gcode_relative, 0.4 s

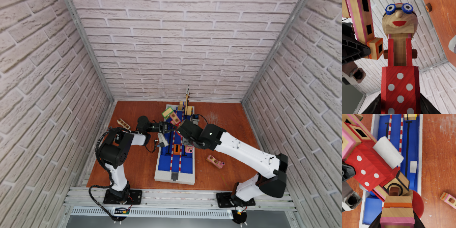R 246 -46 252, 57 9 -82, -2 -99 -12, 31. L 320 26 223, -4 -100 7, 51 -8 -85, 46. Camera -118 50 890, 63 1 -78, 2 -100 1

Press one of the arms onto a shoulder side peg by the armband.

T1 G91 G1 X1.8 Y0.7 Z-5.5 A-0.1 B0.0 C0.5 S0.0
T2 G91 G1 X-0.7 Y0.1 Z0.1 A0.0 B0.3 C0.2 S0.1
